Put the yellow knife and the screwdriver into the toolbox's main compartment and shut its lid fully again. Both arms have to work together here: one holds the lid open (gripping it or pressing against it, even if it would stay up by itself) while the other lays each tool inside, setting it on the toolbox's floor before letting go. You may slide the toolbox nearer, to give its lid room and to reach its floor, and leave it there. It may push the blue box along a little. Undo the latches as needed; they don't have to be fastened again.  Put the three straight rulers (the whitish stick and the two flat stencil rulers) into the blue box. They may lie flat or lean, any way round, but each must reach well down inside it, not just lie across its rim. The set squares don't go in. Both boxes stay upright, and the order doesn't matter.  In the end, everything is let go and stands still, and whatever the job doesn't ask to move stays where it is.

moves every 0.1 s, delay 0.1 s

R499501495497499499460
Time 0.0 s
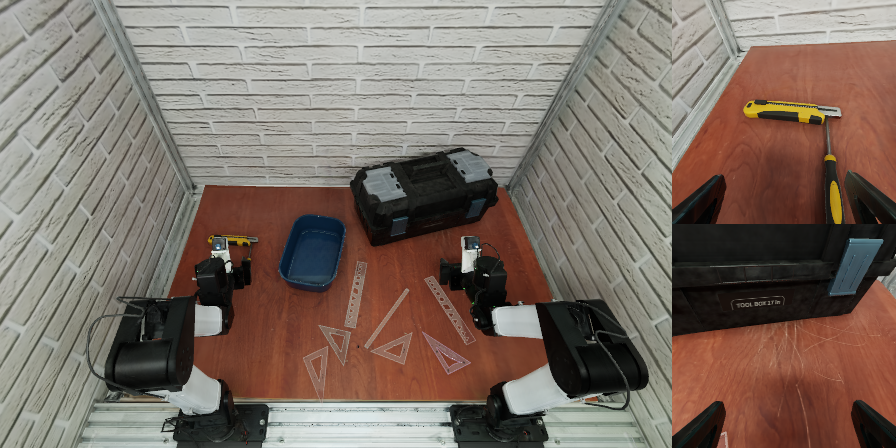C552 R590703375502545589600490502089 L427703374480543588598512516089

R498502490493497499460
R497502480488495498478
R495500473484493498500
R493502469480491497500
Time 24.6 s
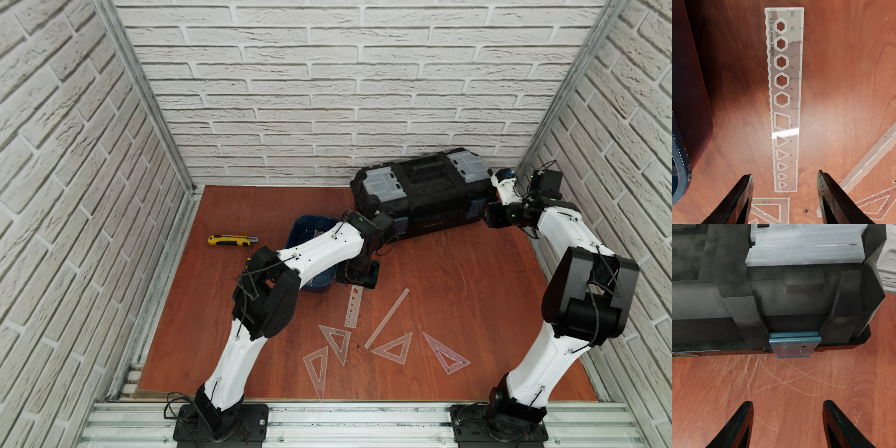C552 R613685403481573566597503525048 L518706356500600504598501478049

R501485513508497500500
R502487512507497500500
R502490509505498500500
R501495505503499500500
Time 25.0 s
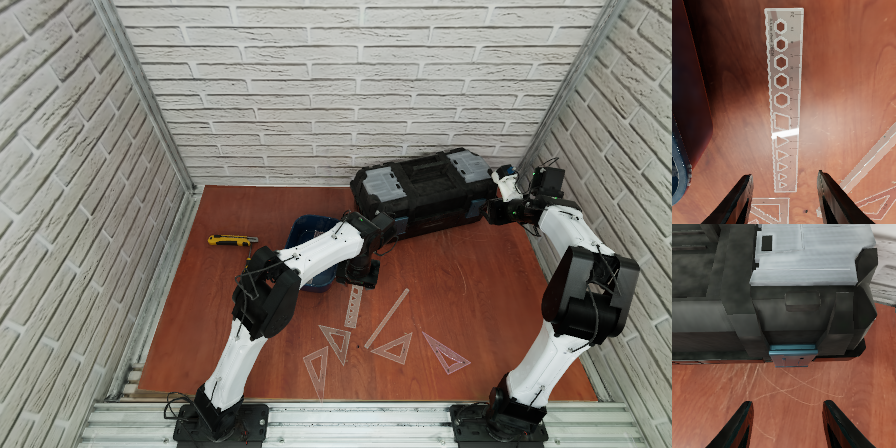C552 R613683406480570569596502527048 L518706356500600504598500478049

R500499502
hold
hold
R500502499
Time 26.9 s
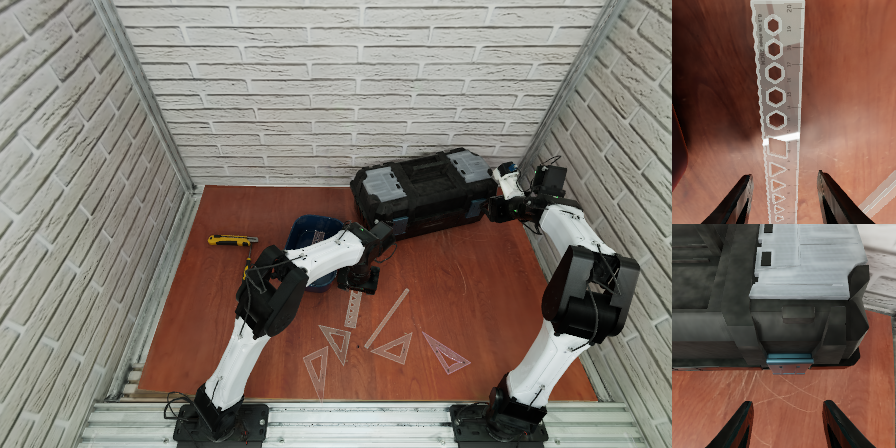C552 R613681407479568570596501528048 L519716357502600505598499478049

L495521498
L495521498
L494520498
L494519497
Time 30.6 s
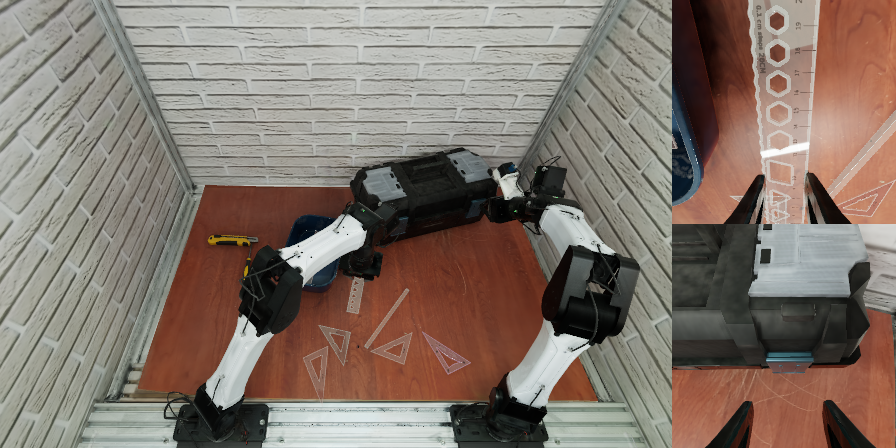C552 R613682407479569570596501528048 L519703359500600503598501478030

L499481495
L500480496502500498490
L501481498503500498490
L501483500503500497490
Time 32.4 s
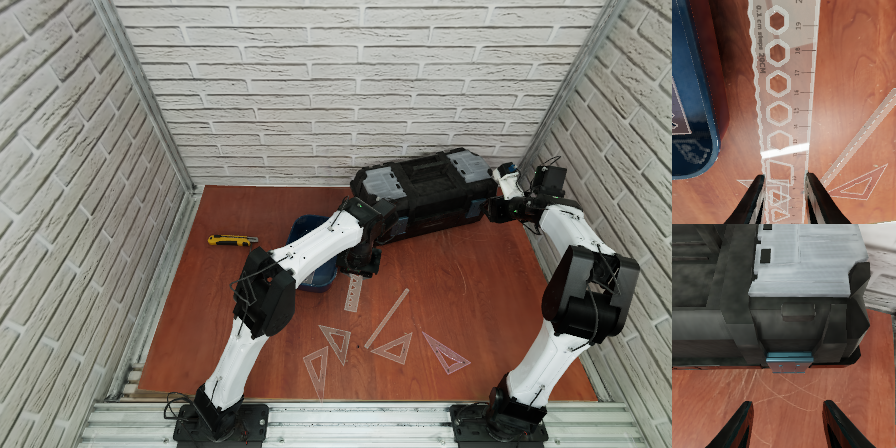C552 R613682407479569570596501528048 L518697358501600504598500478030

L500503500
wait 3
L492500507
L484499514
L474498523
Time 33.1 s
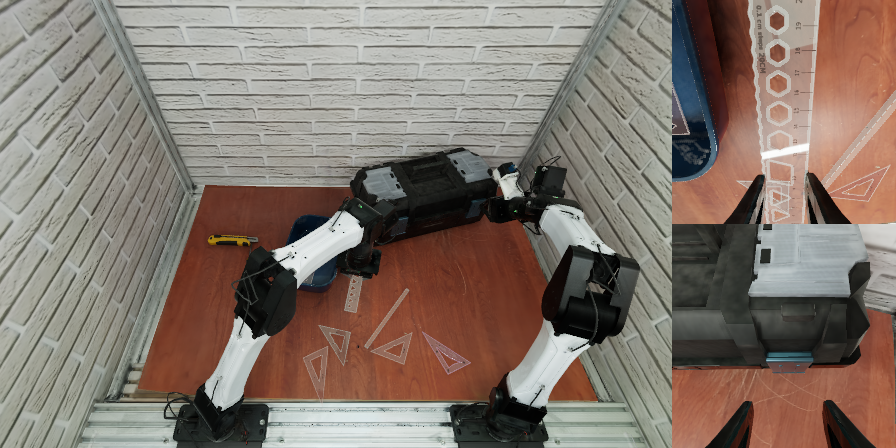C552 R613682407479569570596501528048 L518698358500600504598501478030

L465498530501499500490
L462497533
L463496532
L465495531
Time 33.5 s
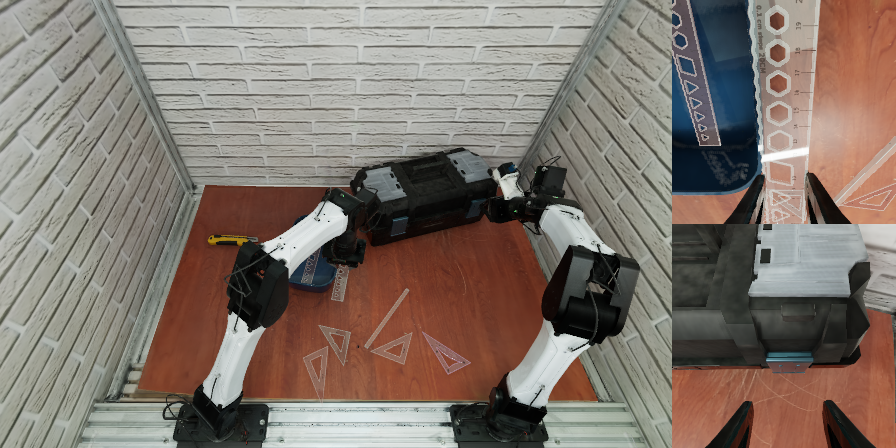C552 R613682407479569570596501528048 L508698367500600504598501481030

L467495530501503499490
L465497529500503500490
L464497528499503500490
L465497527499503500490
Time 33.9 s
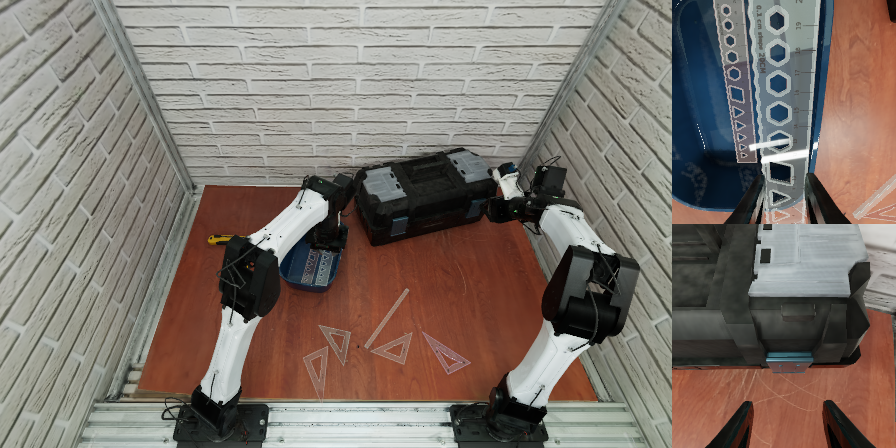C552 R613682407479569570596501528048 L498696378501600506598501482030

L470508522499503500490
L474518517498503500490
L485531509498504500490
L493540504499503500490
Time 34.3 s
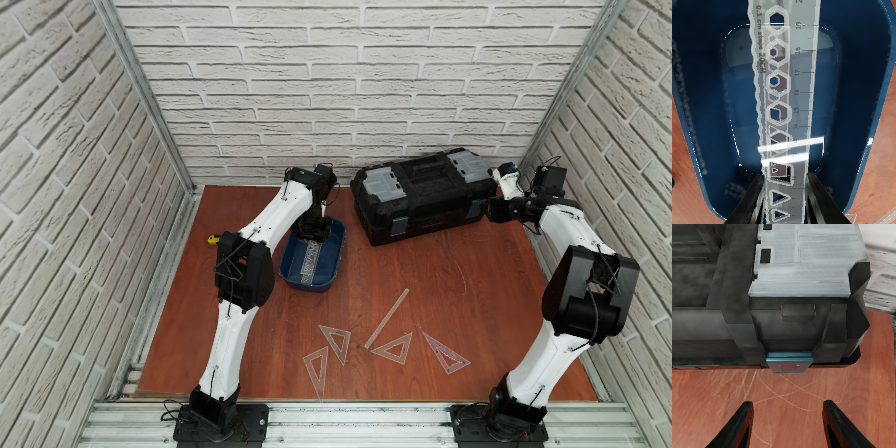C552 R613682407479569570596501528048 L488698385500600506598501482030

L497533501
L499527505
L501520509504501498490
L500521507503501498490
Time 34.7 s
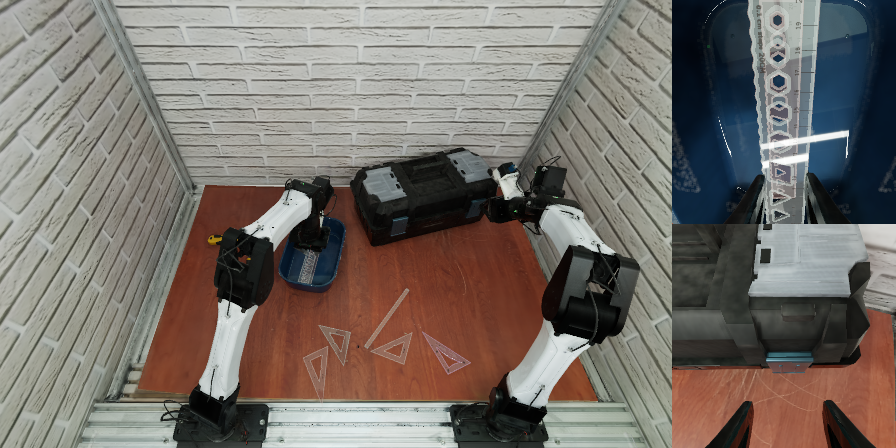C552 R613682407479569570596501528048 L487709384499600503598502480030

L499521505
L499516505
L499515504
L499514503
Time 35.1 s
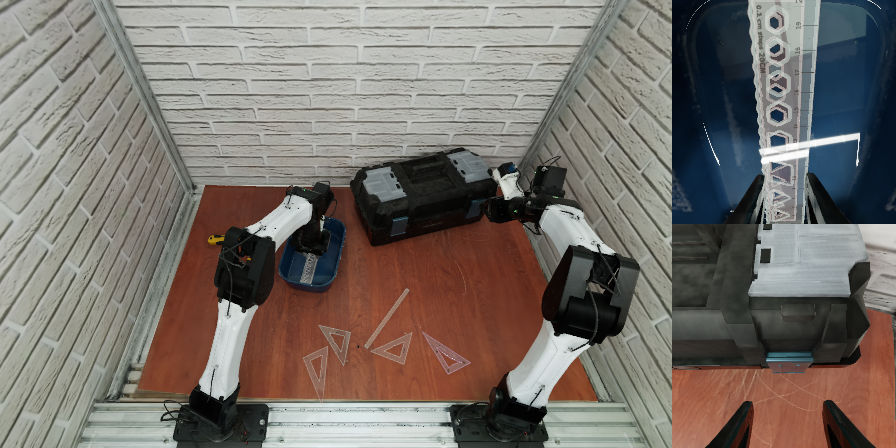C552 R613682407479569570596501528048 L487714385500600505598501480030

L498514501
L498515500
L497515500
L497514500
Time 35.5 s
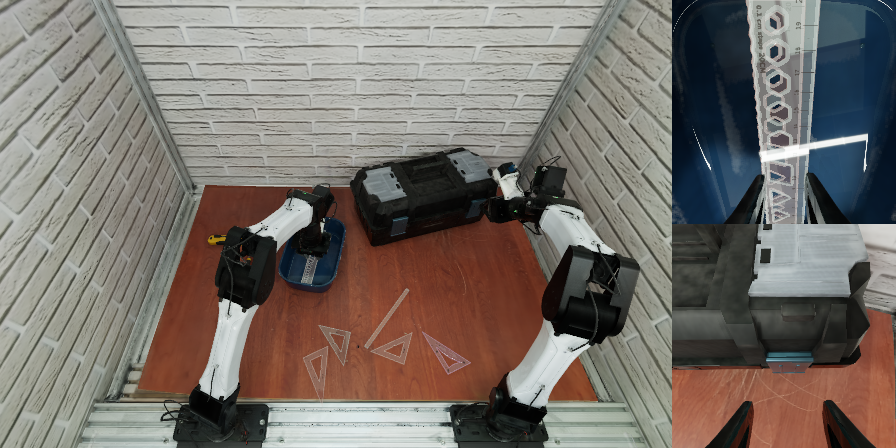C552 R613682407479569570596501528048 L487717386500600505598501480030

L497511501
L497508500
L497506500
L497505500
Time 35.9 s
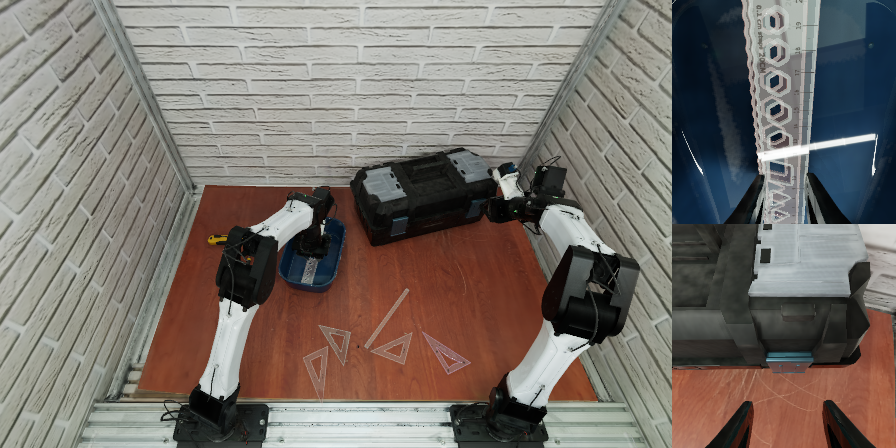C552 R613682407479569570596501528048 L487719386500600505598501480030

L497505499
L497505499
L498504498
L498502499
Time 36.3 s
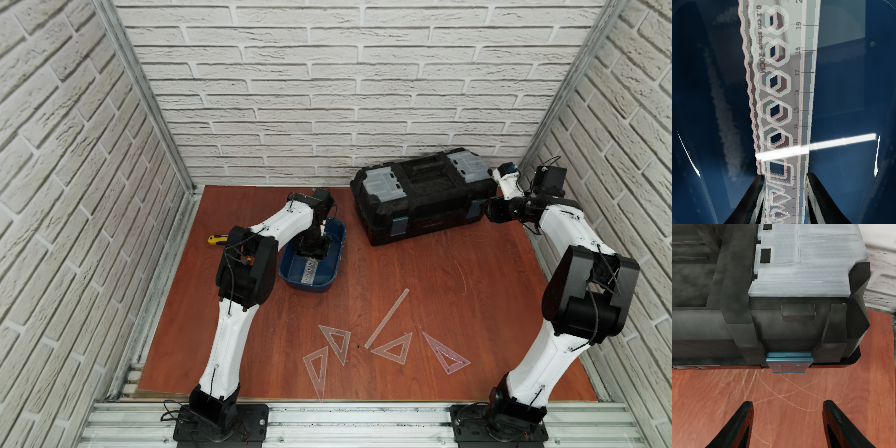C552 R613682407479569570596501528048 L487720385500600505598501479030

hold
hold
hold
hold
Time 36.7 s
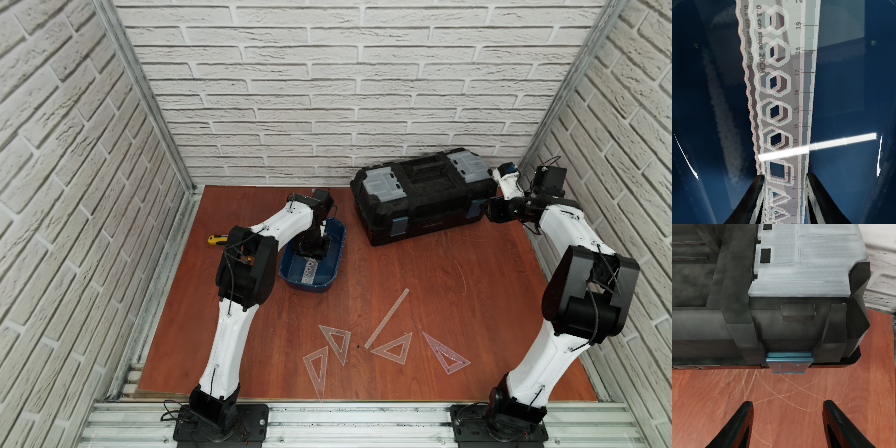C552 R613682407479569570596501528048 L487720386501600505598500479030

hold
hold
L499500499499500501514
L499500499499500501514
L499500499500500501512
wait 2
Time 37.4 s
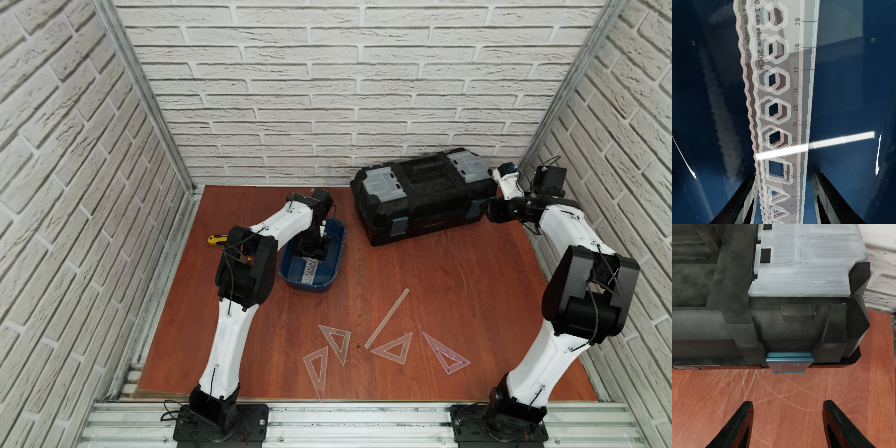C552 R613682407479569570596501528048 L487720385502600504598499479042

hold
L500487502
L501475501
L501451502
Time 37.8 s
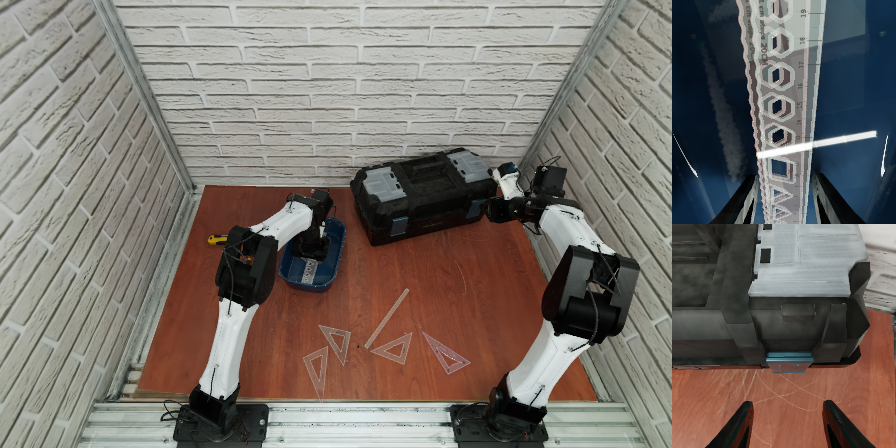C552 R613682407479569570596501528048 L487720385500600503598501479042

L502431504503500498500
L506420498503501498500
L509419489502502499500
L517441474500505500500
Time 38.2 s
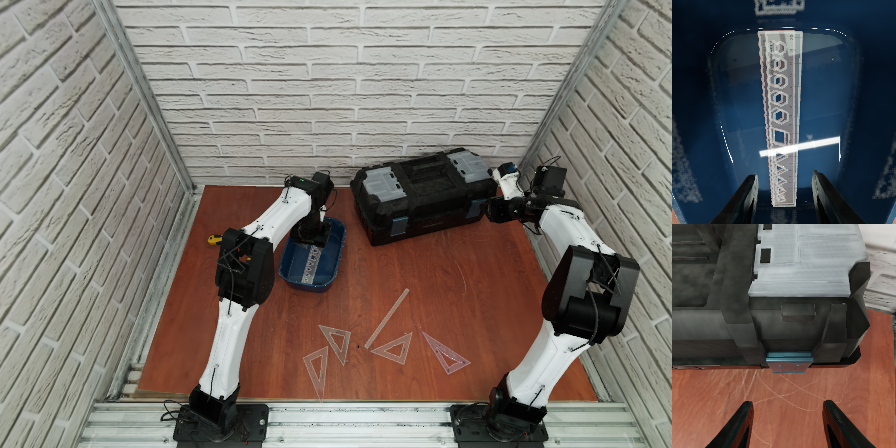C552 R613682407479569570596501528048 L488703388501600507598500479042

L526463464499508500500
L533483456497510501500
L527486467499507500500
L527483474502506498500
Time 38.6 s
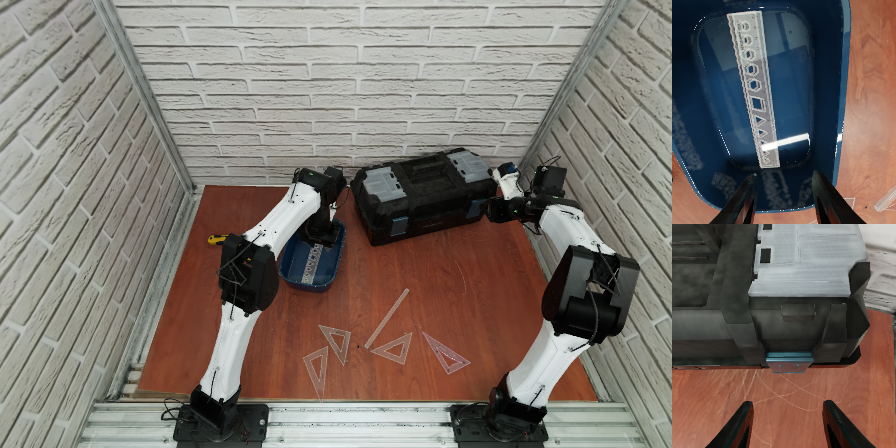C552 R613682407479569570596501528048 L495696379500600503595501470042

L527481475504506497500
L531480472504506497500
L529480479505505496500
L532481479505506496500
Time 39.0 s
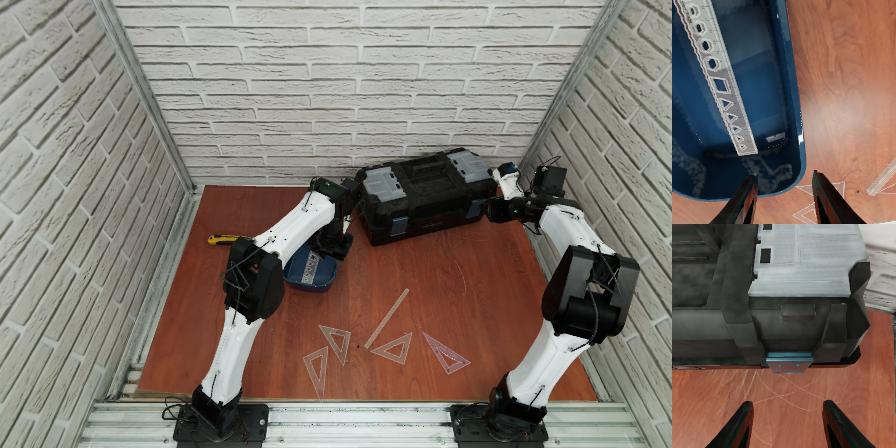C552 R613682407479569570596501528048 L503696370498600500593502463042

L531483478505506496500
L534484473505507496500
L529482479505505496500
L531483478505506495500
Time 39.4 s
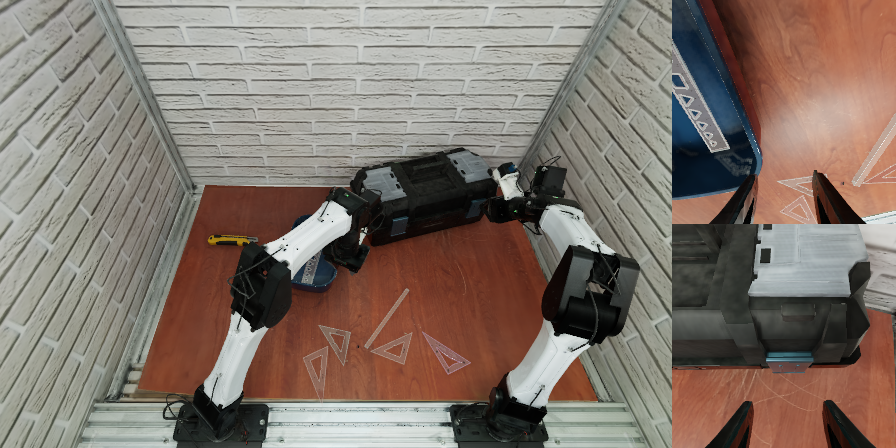C552 R613682407479569570596501528048 L512697362498600500589502455042

L531484479505505495500
L534486475505506495500
L529486479504505495500
L529492478504505496500
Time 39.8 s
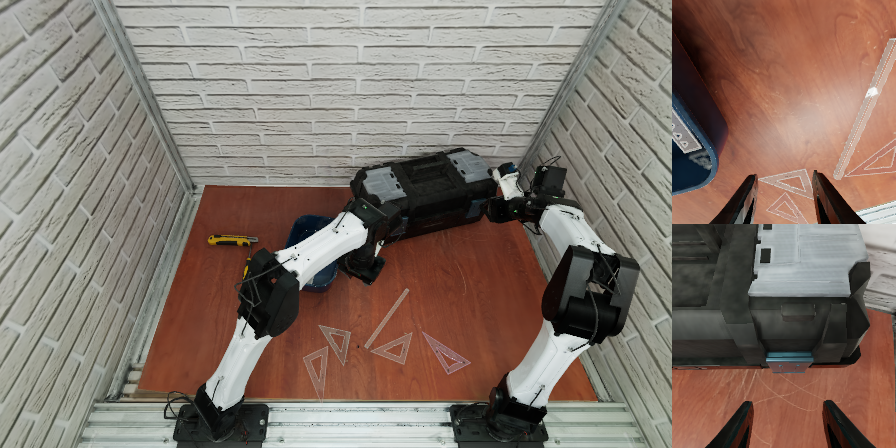C552 R613682407479569570596501528048 L520697354498600501585502448042

L529498478503505496500
L531503477503505496500
L527503481503504496500
L524507485502503496500
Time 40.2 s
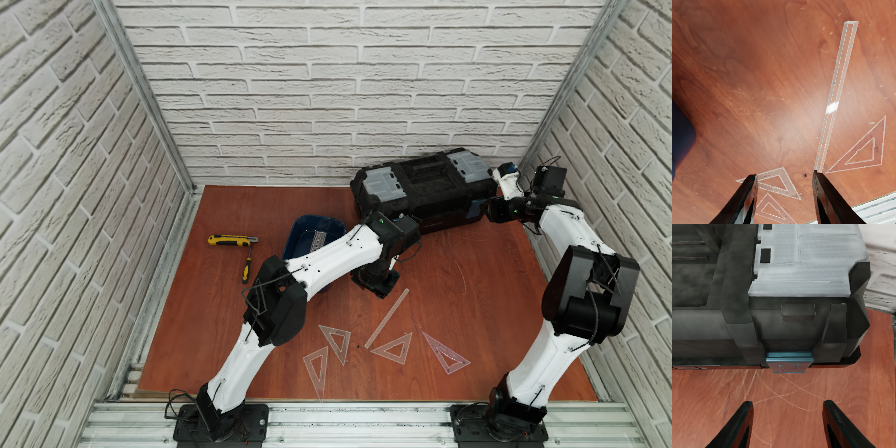C552 R613682407479569570596501528048 L528698346499600502581502442042

L519510490502502497500
L517512491502501497500
L516513491501501498500
L516512491501502498500
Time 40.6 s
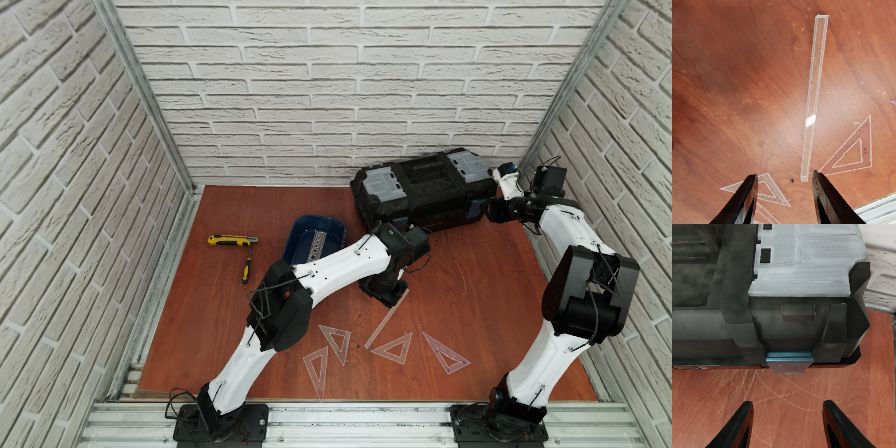C552 R613682407479569570596501528048 L532701342501600503580501439042

L515510493
L512508494
L511508495
L511508494
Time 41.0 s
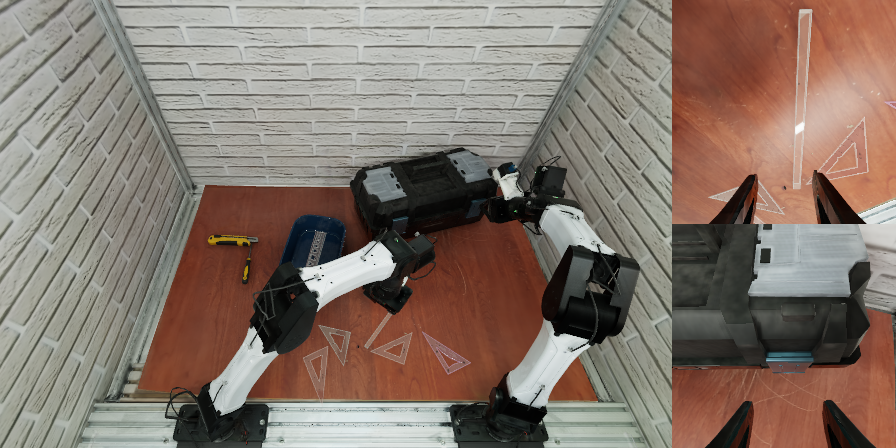C552 R613682407479569570596501528048 L535704340501600503578501438042

L511509494501501498500
L510507494
L509504496
L508502498
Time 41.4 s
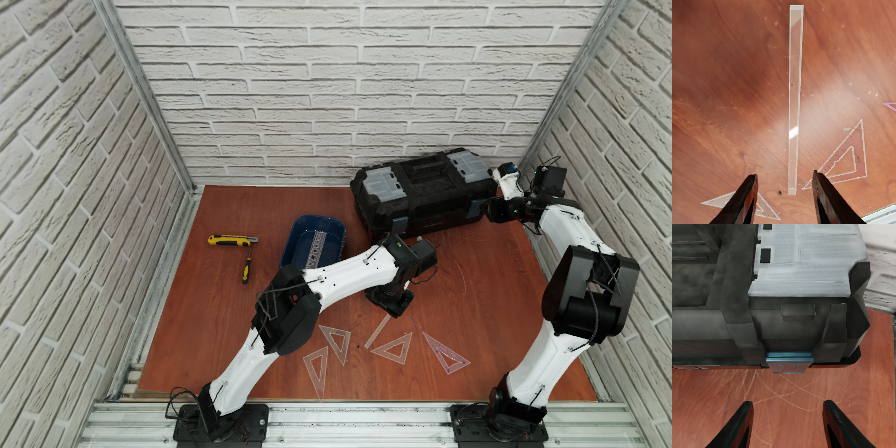C552 R613682407479569570596501528048 L536706339501600503578501437042

L507501498
L506501498
L506501498
L505501498
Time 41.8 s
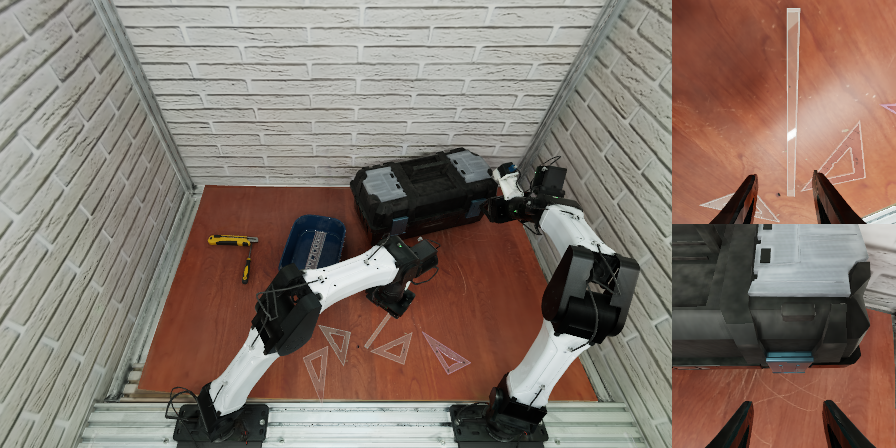C552 R613682407479569570596501528048 L537706339502600504578501437042

L504501498
L502501499
hold
hold
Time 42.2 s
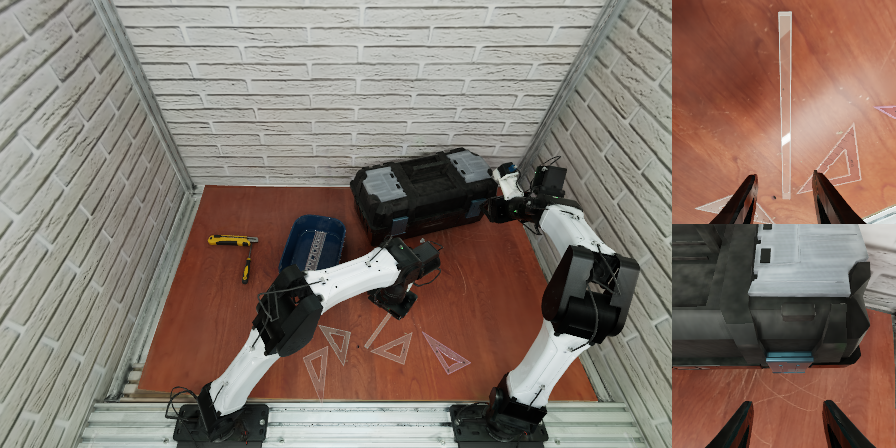C552 R613682407479569570596501528048 L538706339503600504578500437042

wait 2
L500508500
L500516500
L500525500
L501527501
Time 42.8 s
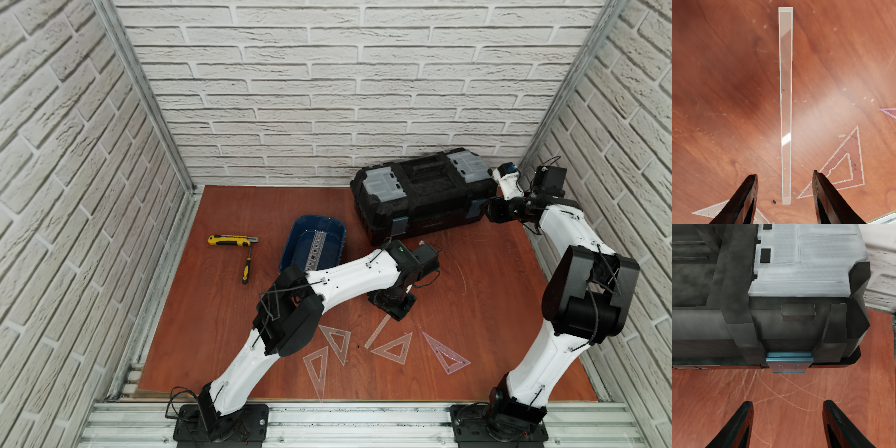C552 R613682407479569570596501528048 L537709338502600504578501437042

L503524502
L504517503
L505513504
L504510503
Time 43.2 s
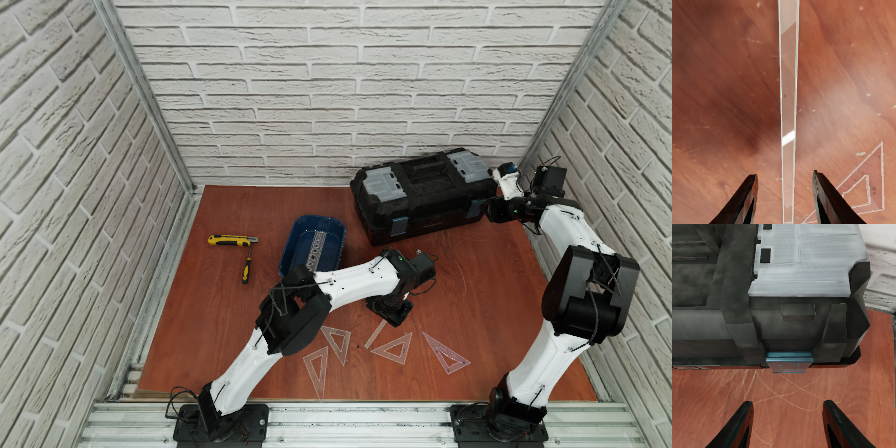C552 R613682407479569570596501528048 L537717338501600503578501437042

L502510502
L501510501
L501510501
L501511501
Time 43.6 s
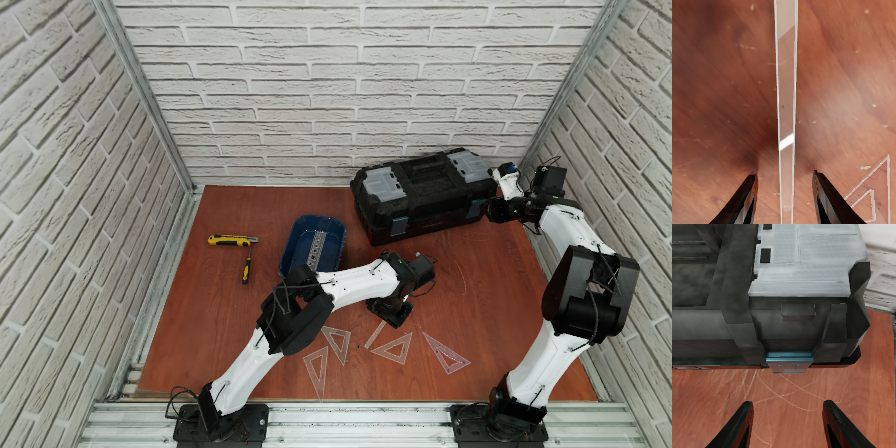C552 R613682407479569570596501528048 L538720338503600504578500437042

L500509501
L500506501
L500503501
L500503501
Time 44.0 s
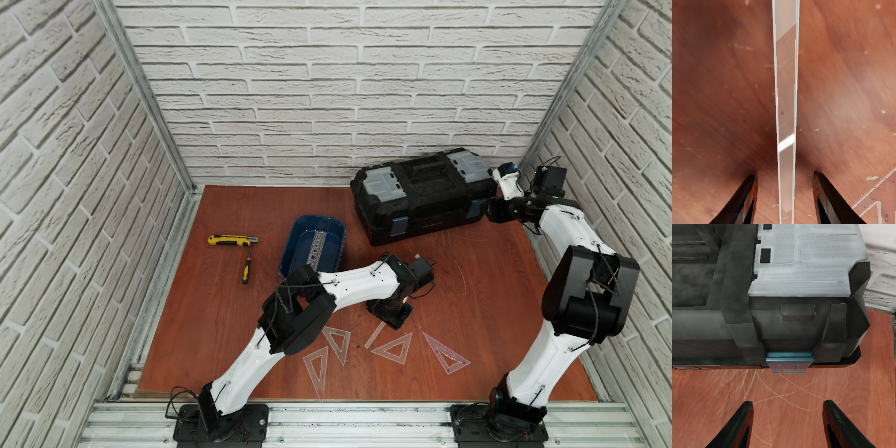C552 R613682407479569570596501528048 L538722338503600504578500437042

L500503501
L500503501
L499503501
L500503501
L500503501
L499503501
L499503500
L499503500
L499503500
L499503500
L500502500500500500460
L500502499500500501460
L499502499499500501480
L499502499499500501492
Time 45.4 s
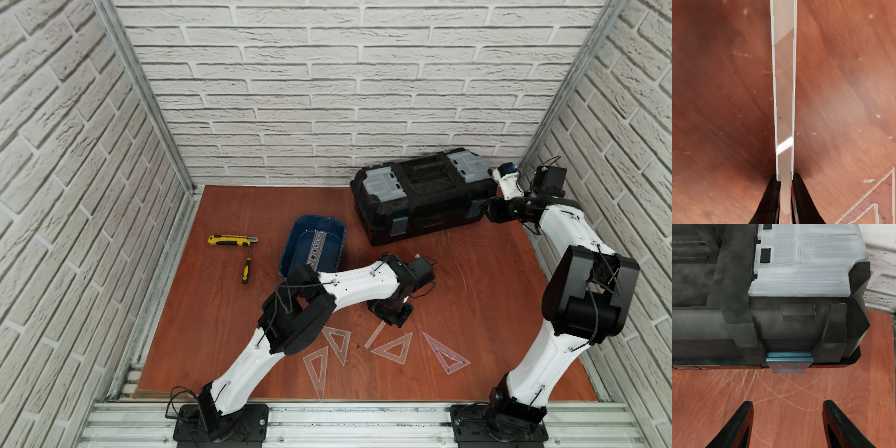C552 R613682407479569570596501528048 L539722339504600504578500437009

L499502499499500501492
L499502499499500501492
L499493499
L499484499
L499465499
L499448499
L500430499
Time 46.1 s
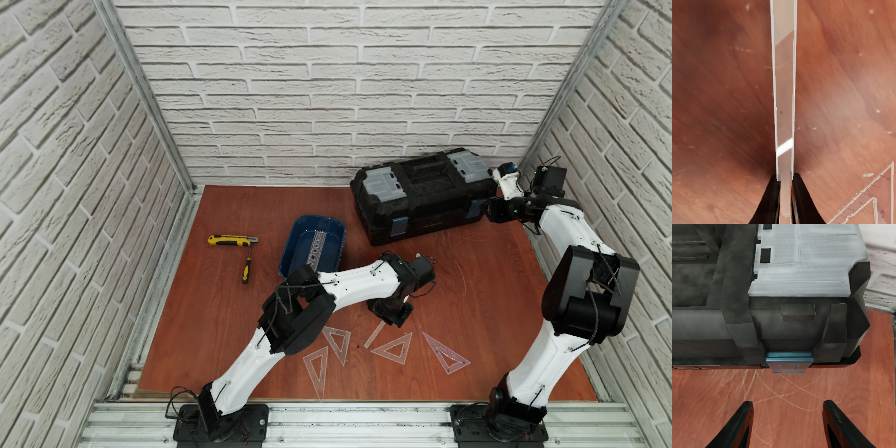C552 R613682407479569570596501528048 L538719339502600504578500437009

L497421497
L493437494
L490458492
L488476490498500503492
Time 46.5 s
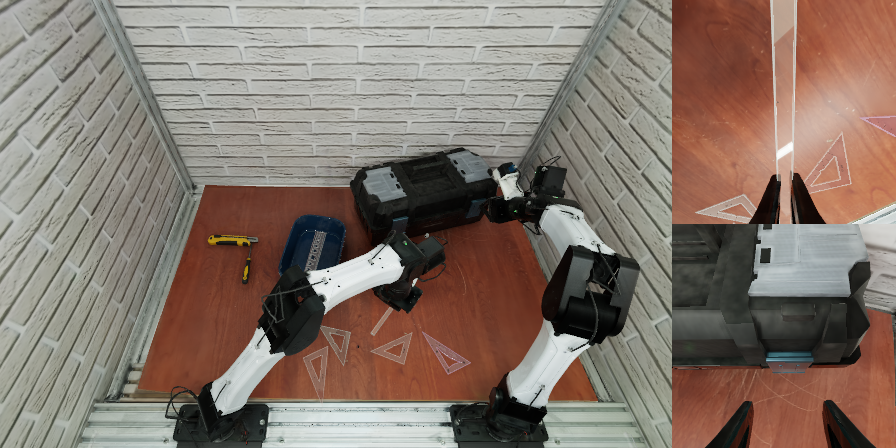C552 R613682407479569570596501528048 L541704340504600505578500437009

L491479492
L496478495
L498478497
L500479498502500497492
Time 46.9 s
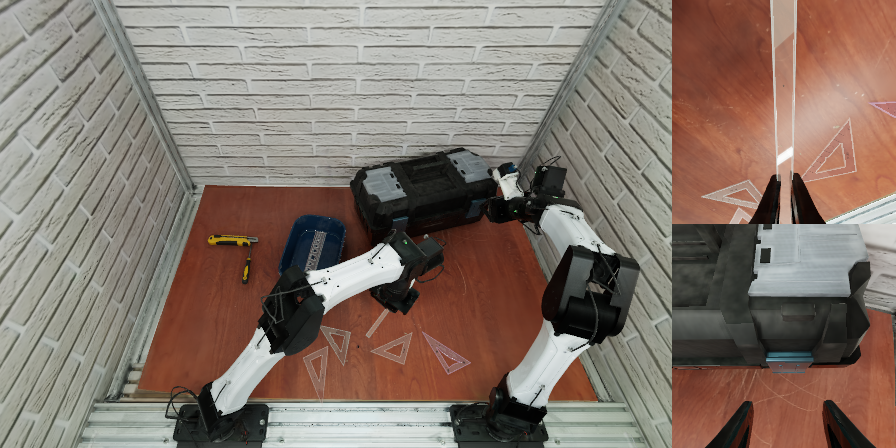C552 R613682407479569570596501528048 L538703339500600502578501437009

L501482499502500497492
L502485499502500497492
L502490500
L502496500
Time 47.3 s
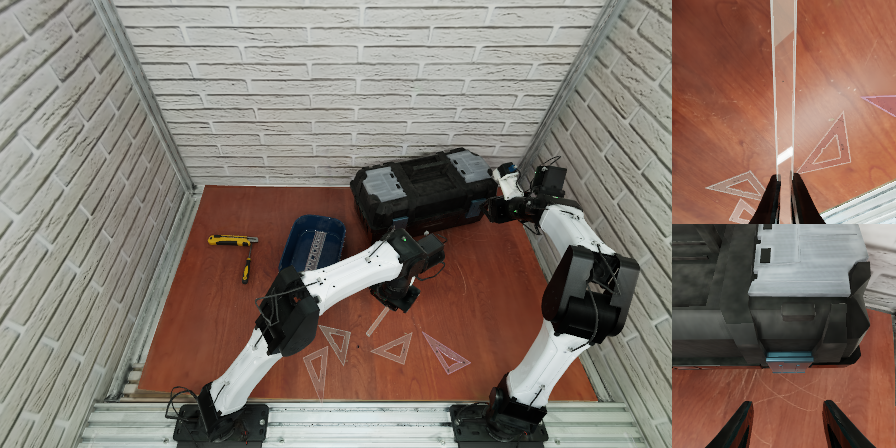C552 R613682407479569570596501528048 L538699338502600503578501437009

hold
hold
hold
hold
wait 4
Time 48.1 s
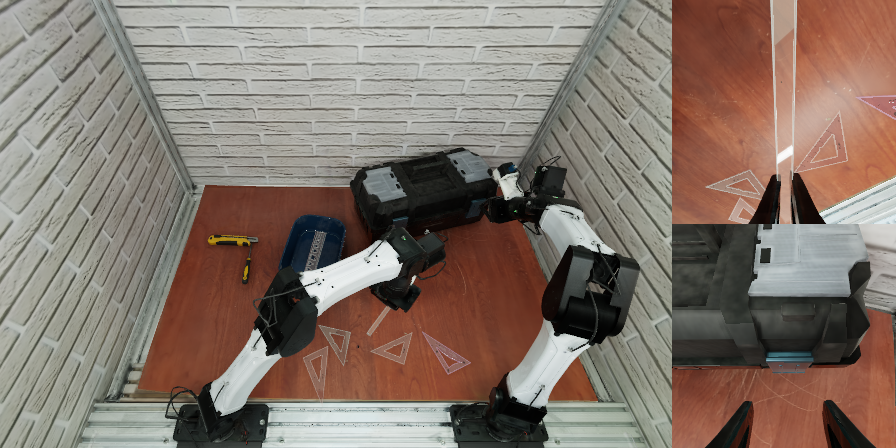C552 R613682407479569570596501528048 L538698338503600504578500437009

hold
hold
hold
hold
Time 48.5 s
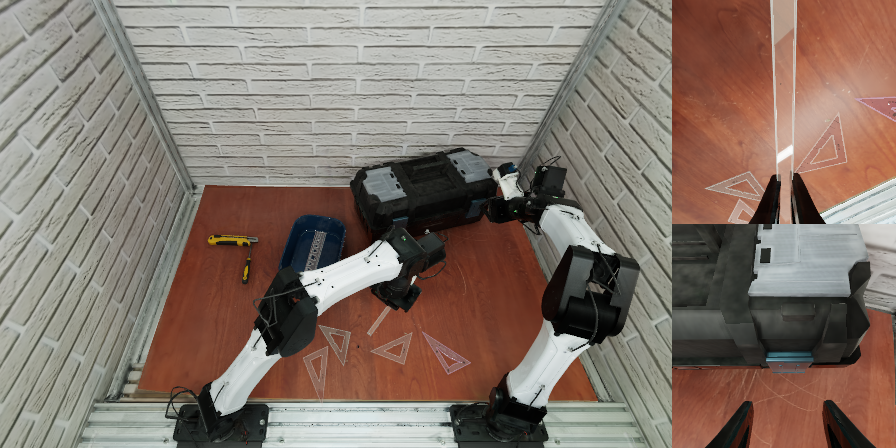C552 R613682407479569570596501528048 L538698338503600504578500437009

hold
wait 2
L491498508500498500492
L483496516500496500492
L473493525500493500492
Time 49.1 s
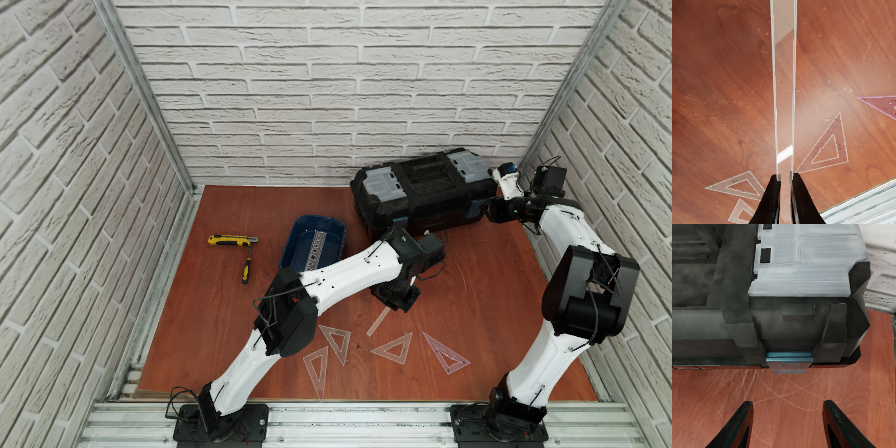C552 R613682407479569570596501528048 L538698338502600504578500437009

L467491533500491500492
L463490536500490500492
L474494524500494500492
L474495521499496501492
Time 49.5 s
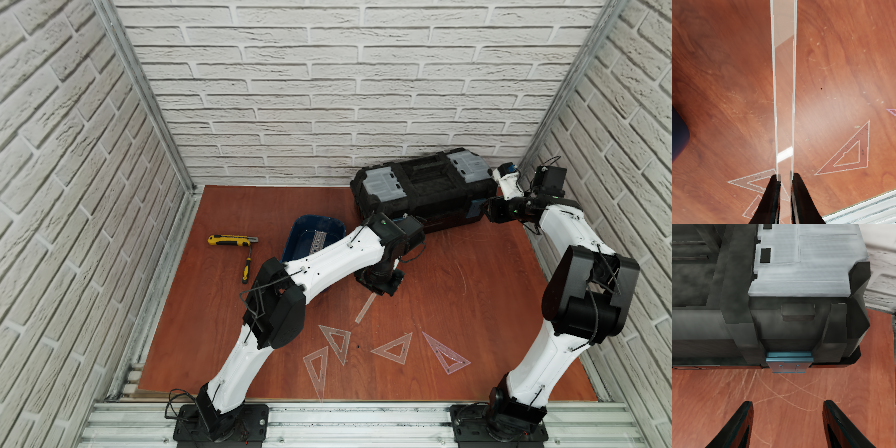C552 R613682407479569570596501528048 L528696348503600504585500447009

L472496522499496501492
L467495526499494501492
L472495521499495500492
L470496522499494500492
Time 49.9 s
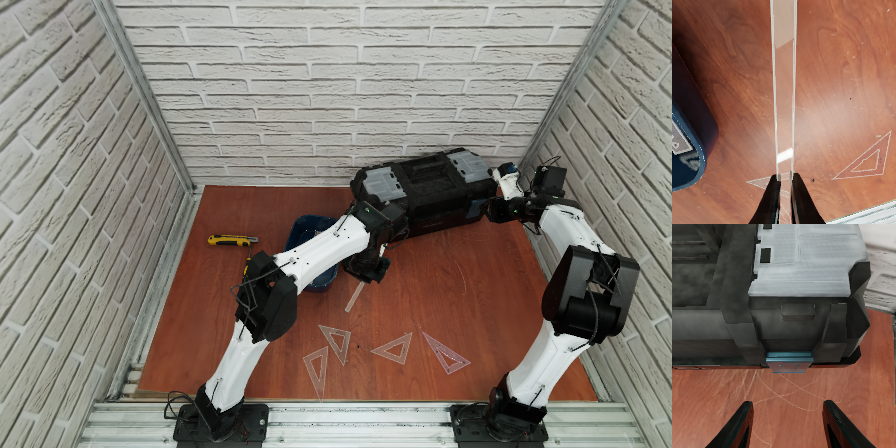C552 R613682407479569570596501528048 L521695355502600505588500453009

L469498522498495501492
L467498525498494501492
L474499519498496501492
L473499522499495500492
